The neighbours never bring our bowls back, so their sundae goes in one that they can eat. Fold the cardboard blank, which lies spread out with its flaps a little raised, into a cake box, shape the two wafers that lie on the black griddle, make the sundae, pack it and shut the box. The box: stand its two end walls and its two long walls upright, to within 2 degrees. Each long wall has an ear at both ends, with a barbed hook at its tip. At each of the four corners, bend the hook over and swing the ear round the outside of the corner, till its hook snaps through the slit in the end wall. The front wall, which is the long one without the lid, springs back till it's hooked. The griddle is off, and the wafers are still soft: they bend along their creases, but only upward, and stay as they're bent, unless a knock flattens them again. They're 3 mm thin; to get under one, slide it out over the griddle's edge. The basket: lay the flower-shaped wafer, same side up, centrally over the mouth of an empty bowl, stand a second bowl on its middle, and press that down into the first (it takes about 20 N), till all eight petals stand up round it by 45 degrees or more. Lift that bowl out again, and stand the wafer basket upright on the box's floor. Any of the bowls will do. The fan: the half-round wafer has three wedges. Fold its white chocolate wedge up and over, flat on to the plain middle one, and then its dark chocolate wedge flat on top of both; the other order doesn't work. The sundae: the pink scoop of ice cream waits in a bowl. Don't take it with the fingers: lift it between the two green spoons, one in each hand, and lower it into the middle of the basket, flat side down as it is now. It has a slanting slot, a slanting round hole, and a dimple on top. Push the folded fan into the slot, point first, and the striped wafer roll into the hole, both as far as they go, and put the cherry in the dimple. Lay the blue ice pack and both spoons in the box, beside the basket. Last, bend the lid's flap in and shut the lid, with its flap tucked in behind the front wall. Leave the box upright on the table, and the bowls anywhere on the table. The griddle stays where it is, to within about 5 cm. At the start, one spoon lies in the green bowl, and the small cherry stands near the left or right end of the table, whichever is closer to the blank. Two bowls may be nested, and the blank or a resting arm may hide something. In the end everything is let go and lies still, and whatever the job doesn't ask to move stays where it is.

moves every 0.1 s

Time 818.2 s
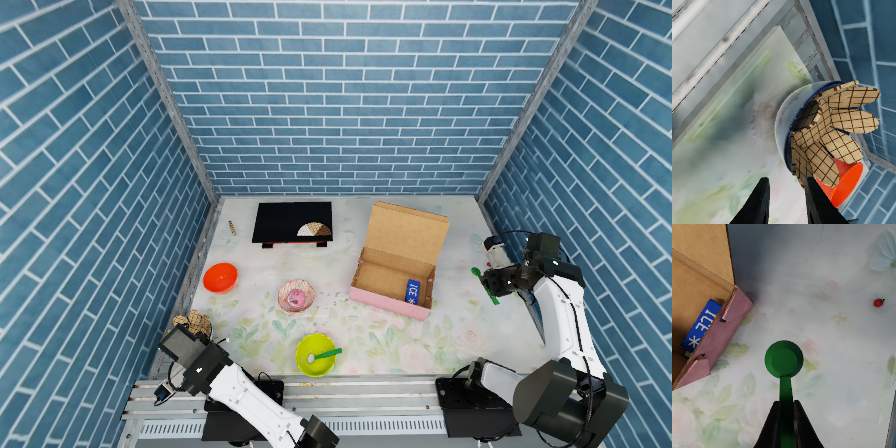C550 R605680349485587546596502528010 L411702309458582538436443552027

L491511508
L491507506502499502500
L491505506502499503500
L491505506502499503500
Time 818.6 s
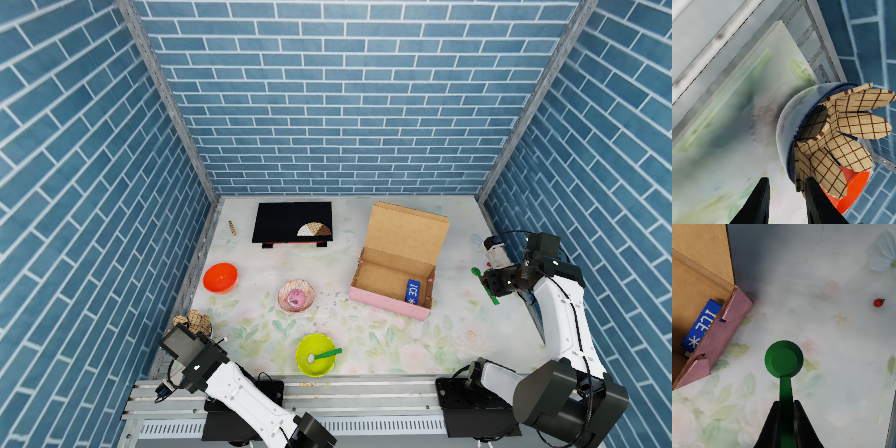C550 R605680349485587546596502528010 L410704310459583538436444552027

L491506506501499503500
L492505505
L493502503
L494500502501498502500
